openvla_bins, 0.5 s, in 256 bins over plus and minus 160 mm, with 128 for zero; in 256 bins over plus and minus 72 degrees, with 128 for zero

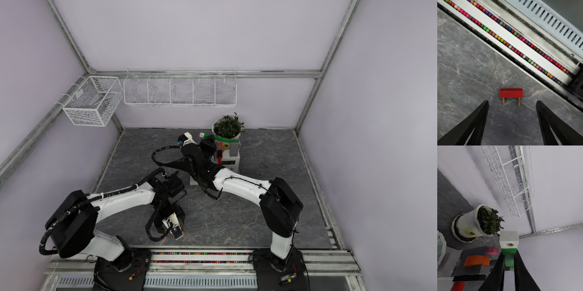R -34 -29 800, 25 -68 69, 37 -60 -71, 15. L -187 342 792, 21 83 51, -82 43 -37, 73. Camera 886, 0 -64 -77

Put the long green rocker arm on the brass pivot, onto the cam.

125 135 136 129 136 121 0 128 128 128 128 128 128 204
